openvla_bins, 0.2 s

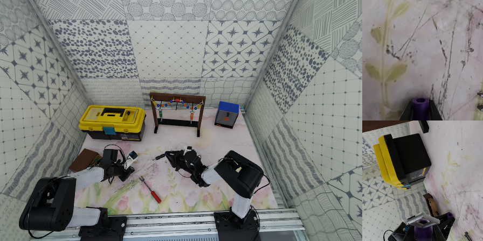R -72 185 850, -77 -29 56, 5 86 50, 16. L -283 280 883, 34 26 91, 74 53 -43, 17. Camera 876, 2 -64 -77

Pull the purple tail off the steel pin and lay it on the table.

128 128 128 128 128 128 3 128 128 128 127 128 128 7
